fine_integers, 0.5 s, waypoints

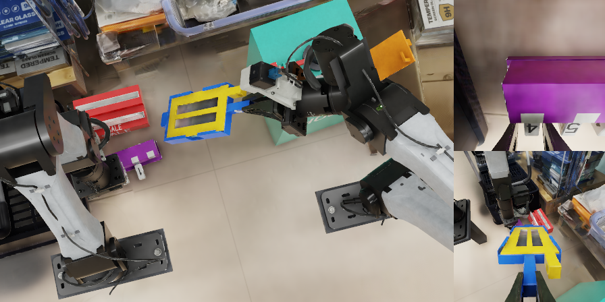R 193 -50 343, 24 82 -52, 94 -33 -8, 14. L 166 259 29, -13 -1 -99, 11 -99 0, 28. Camera -8 36 1157, 16 -4 -99, -23 -97 0
19287,-4987,34257,-19065,-12929,-9975,1388,16624,25881,2935,31228,1796,-2009,2767

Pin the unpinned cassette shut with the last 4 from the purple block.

19286,-4987,34257,-19051,-12928,-9969,0,16575,25812,2934,31219,1907,-1995,1943
